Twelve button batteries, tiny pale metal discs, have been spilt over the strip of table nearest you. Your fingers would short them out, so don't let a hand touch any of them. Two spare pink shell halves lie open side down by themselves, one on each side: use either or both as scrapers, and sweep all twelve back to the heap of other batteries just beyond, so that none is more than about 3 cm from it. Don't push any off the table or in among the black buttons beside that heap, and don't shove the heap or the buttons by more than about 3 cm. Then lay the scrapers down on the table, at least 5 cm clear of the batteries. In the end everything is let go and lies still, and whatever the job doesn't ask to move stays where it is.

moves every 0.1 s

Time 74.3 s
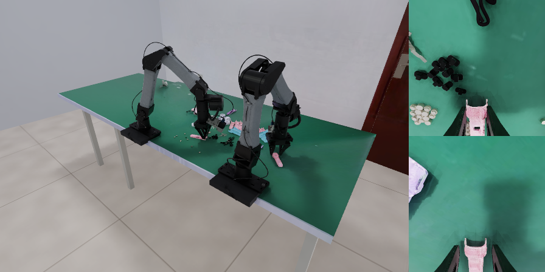C530 R578653467498600499600502504039 L499654509506600495460498408024

L500499520503511497490
L502498520503506497490
L502497519503502498490
L501498516503501498490
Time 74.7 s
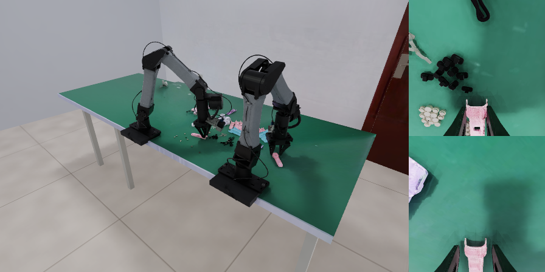C530 R578653467498600499600502504039 L499654511507600494453498412024

L501497513503500498490
L500497511503499498490
L500496511503499498490
L500500500500500500490
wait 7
L499494498
L497489495500500498490
L497485492500492498490
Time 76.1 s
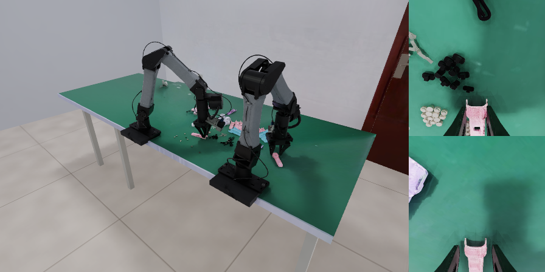C530 R578653467498600499600502504039 L499654511507600494453498412024

L495482490499484497490
L500474488498477496490
L506469489498474494490
L508470489498472494490
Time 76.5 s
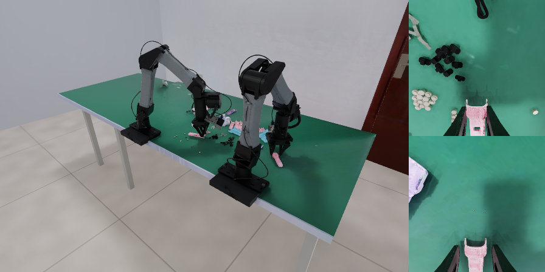C530 R578653467498600499600502504039 L497650508507600496469498405024

L512470487498471493490
L512477486499471495490
L511483485500471497490
L512486485500470498490
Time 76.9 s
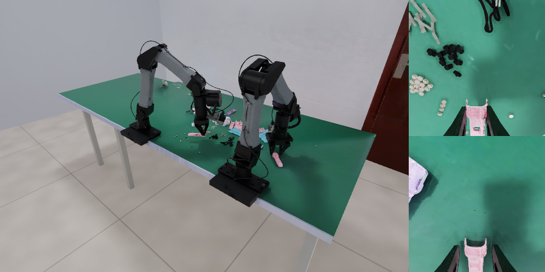C530 R578653467498600499600502504039 L498646504509600498494499400024

L512489485499470498490
L513491486499470498490
L512491485500470498490
L513491485500470498490
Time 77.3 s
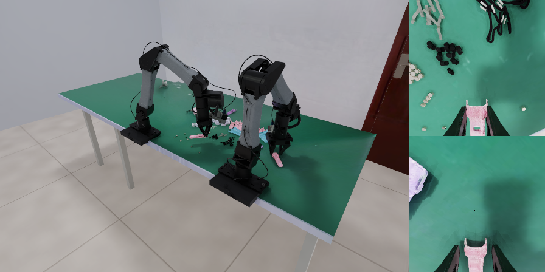C530 R578653467498600499600502504039 L500644499509600501521499402024

L513491485500470498490
L513491485500470497490
L513492485500470497490
L512492485500471498490
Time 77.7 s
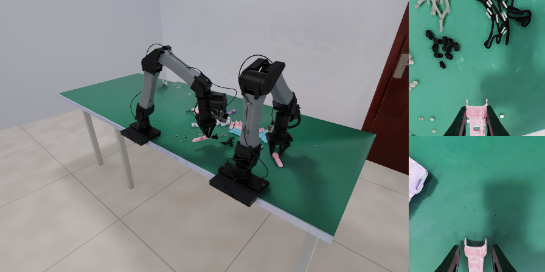C530 R578653467498600499600502504039 L503644494508600504546500411024

L513493485500471498490
L513493485500471497490
L512493484501470497490
L512494485501470498490
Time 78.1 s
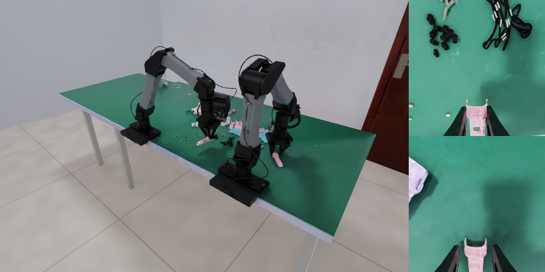C530 R578653467498600499600502504039 L505643490506600507568501426024

L513495484500470497490
L512498485500471497490
L511499486500472498490
L508498490501479498490
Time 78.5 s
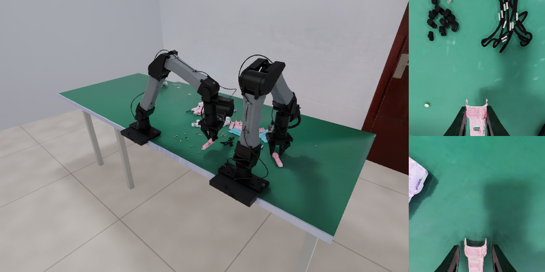C530 R578653467498600499600502504039 L508644485504600508584501446024

L506500495501486498490
L503501498501492498490
L503504498501495499490
L501506499502497499490
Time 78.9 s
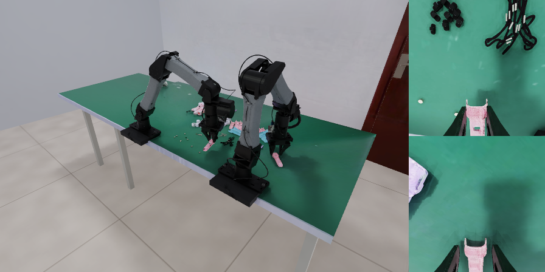C530 R578653467498600499600502504039 L508645485503600509588501453024

L500508499
L500508499
L498507501
L498506502
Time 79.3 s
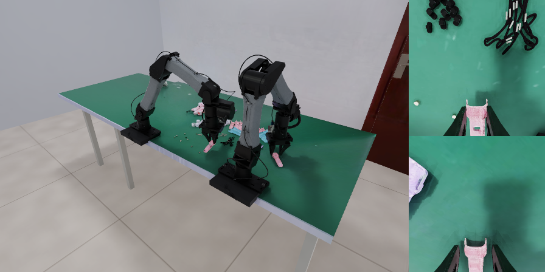C530 R578653467498600499600502504039 L508646484504600509589500454024

L498505501
L499504501
L499504501
L499504501
L499504501
L499504501
L499503501
L499502500
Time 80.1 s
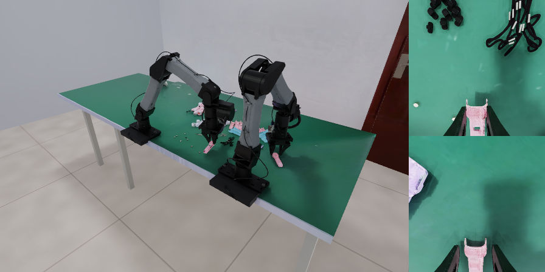C530 R578653467498600499600502504039 L508647485504599510589501455024

hold
hold
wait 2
L499506501
L499513502
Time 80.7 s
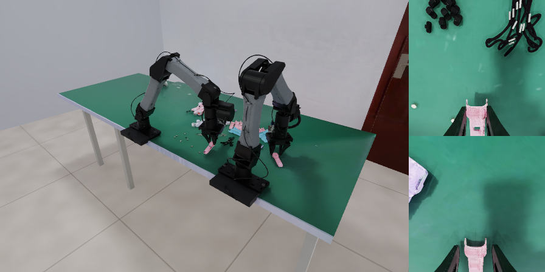C530 R578653467498600499600502504039 L508648485505599510589500455024

L498516503
L498516503
L499512503
L500508502
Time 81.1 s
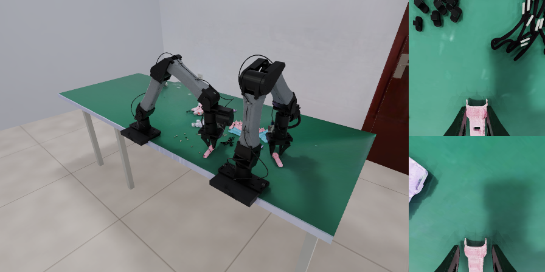C530 R578653467499600499600502504039 L507653485504599511589501455024

L496501505
L492495507499500500490
L485493510500499500490
L479493512501499502490
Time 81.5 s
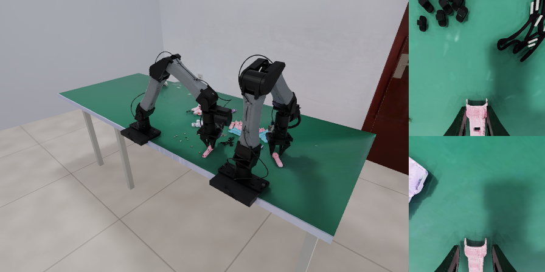C530 R578653467499600499600502504039 L505654486505599511589500455024

L477494514
L477494514502499502490
L478496513
L480498512
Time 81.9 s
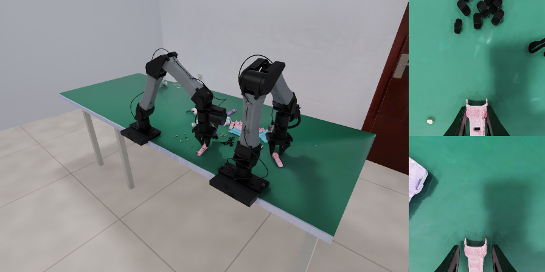C530 R578653467499600499600502504039 L499654490504599512590502456024

L480497511501499501490
L478496511
L478495511501498502490
L478495510
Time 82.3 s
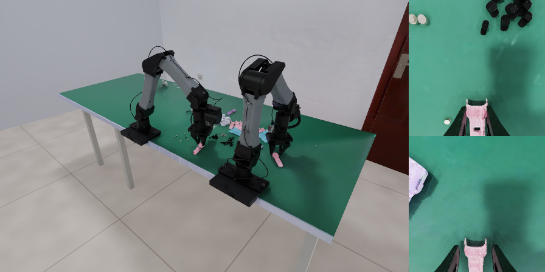C530 R578653467499600499600502504039 L494653493503599513590503457024

L481497507500504501490
L483497504500511501490
L485498503500518501490
L486497503500524501490
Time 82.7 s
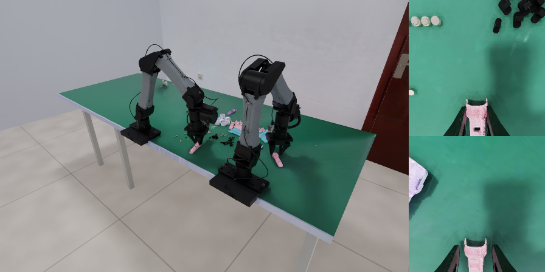C530 R578653467499600499600502504039 L491654494506599513587501450024

L487497504500526502490
L487497505501528503490
L489497505500528502490
L489499506500528502490
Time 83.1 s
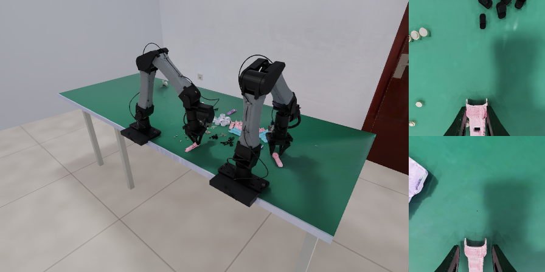C530 R578653467499600499600502504039 L489653495510599511572501431024

L489499507501528502490
L489499508501528503490
L488499508501528503490
L488499508501528503490
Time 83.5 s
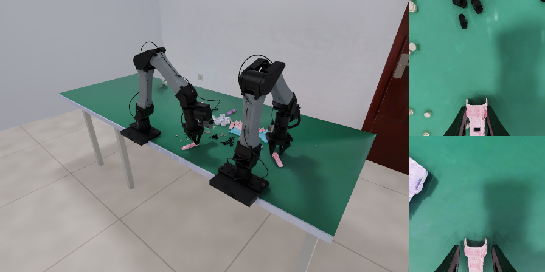C530 R578653467499600499600502504039 L488653496513599510552501414024

L488499508501528503490
L489499508500529504490
L489499507500529504490
L490500507500529503490
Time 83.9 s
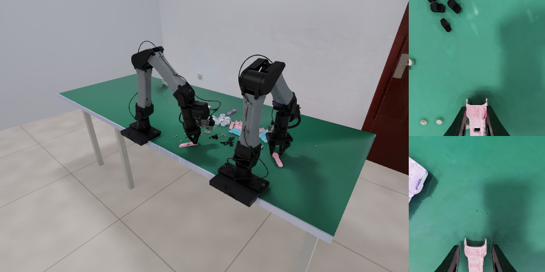C530 R578653467499600499600502504039 L487653497515599507527503404024

L490499507499528503490
L489499507499528504490
L489499507499529504490
L490499507499529503490
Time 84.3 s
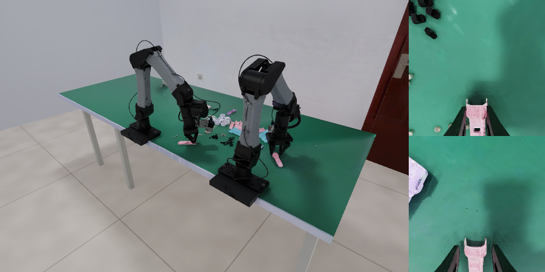C530 R578653467499600499600502504039 L485653499516599504501504400024

L490499507499529503490
L490499506499529503490
L491499506499529503490
L491499506499529503490
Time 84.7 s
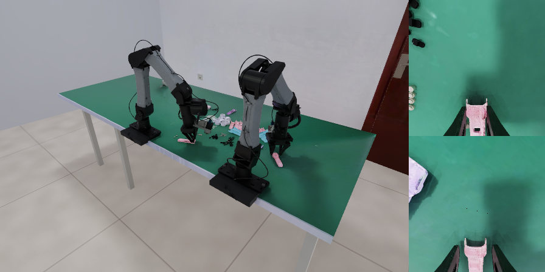C530 R578653467499600499600502504039 L484653501515599501475504403024

L491499506498529503490
L491499506498529503490
L492499506498529502490
L493498505498529502490
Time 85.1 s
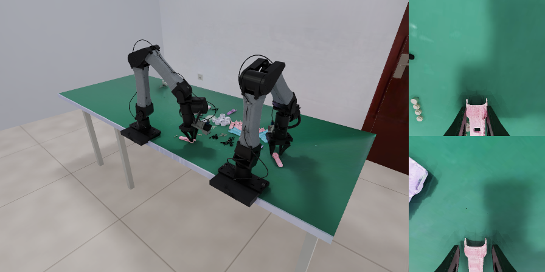C530 R578653467499600499600502504039 L484653502513599496451503413024

L493498505497529501490
L494499505497530501490
L497498508497523500490
L502497512497515498490
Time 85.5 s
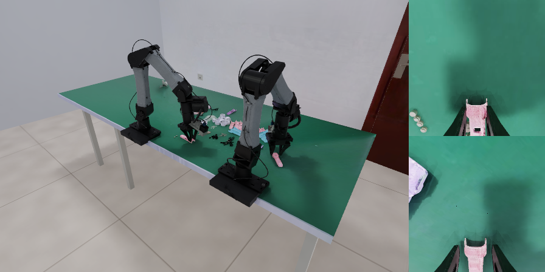C530 R578653467499600499600502504039 L483653502510599488432498427024

L511496515498507497490
L517496516500502497490
L517496513501501497490
L518495512501499497490
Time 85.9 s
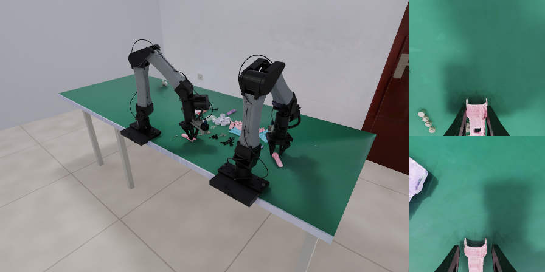C530 R578653467499600499600502504039 L484653505509599486431496428024

L520494514501498497490
L519493514501498496490
L518492513501498496490
L517491512502498496490
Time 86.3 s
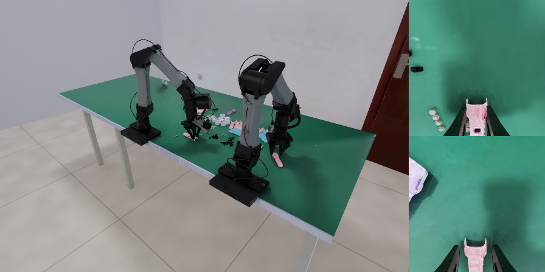C530 R578653467499600499600502504039 L486653508510599486433496426024

L517491511501498496490
L517492510501499496490
L517492510500500496490
L515492509500501497490
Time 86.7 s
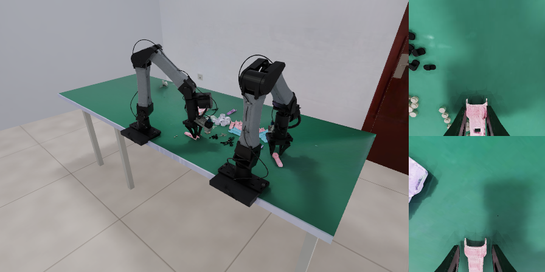C530 R578653467499600499600502504039 L488653510511599487435497424024

L514492507500501497490
L512492504500502497490
L511492503500502497490
L510492502499501497490
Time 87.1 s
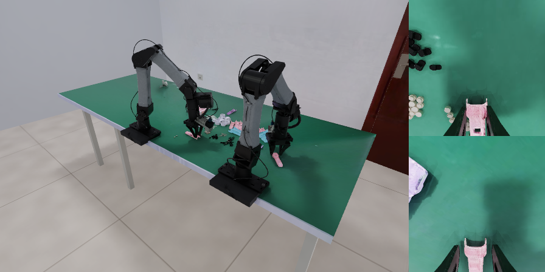C530 R578653467499600499600502504039 L489653511511599488435498424024

L500500500500500500490
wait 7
R500500500500500500492 L498494497
R500500500500500500492 L496489495499500498490
R500500500500500500488 L499479492499498496490
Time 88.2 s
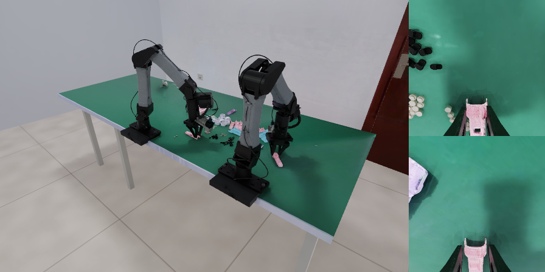C530 R578653467499600499600502504029 L489653511511599489435498424024

R500500500500500500492 L502469487498497494490
R500500500500500500484 L499458489498495494490
R500500500500500500486 L498450493498494494490
R500500500500500500486 L495458505498494494490
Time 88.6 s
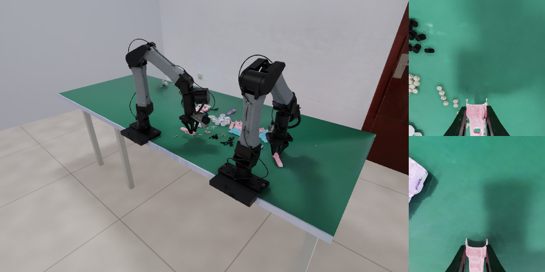C530 R578653467499600499600502504024 L483645509509599490438498422024

R500500500500500500492 L491470516498494493490
R500500500500500500492 L483482524499495496490
R502489503502500498492 L476491532499496498490
R505479505503500497490 L476495534499497499490
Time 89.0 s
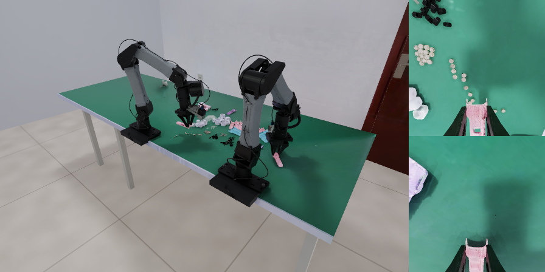C530 R578653467498600499600502504024 L478641518512599491445499417024

R508474508504500496490 L480495529
R505468509505500495490 L481495527499501497490
R499467507503501497490 L479495528499501497490
R496470506503502498490 L481495525498501497490
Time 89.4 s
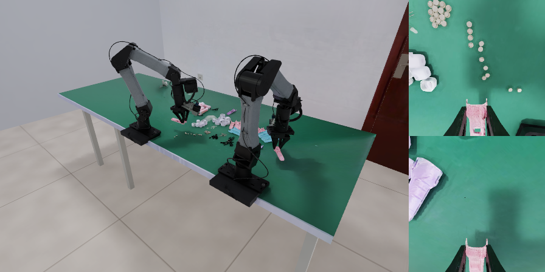C530 R579644468500600500600500504024 L471641530513599493450500414024

R484478511502503498490 L482495524498502497490
R470486512501503499490 L482496523497502497490
R462489512500504501490 L481496524497502497490
R460493512500506501490 L482496524497503496490
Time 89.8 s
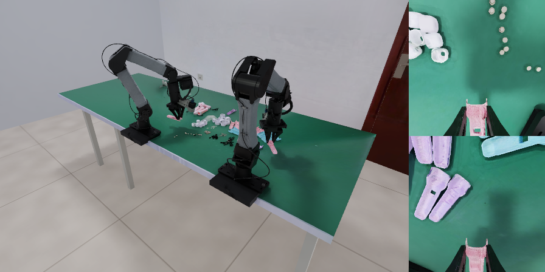C530 R570639473501600500600499505024 L464641541512599494455500411024

R459498513500508501490 L482496524498504496490
R460500513500508501490 L483496522498504496490
R460501514500509501490 L485495524498504496490
R461501516501509501490 L487495526498504496490
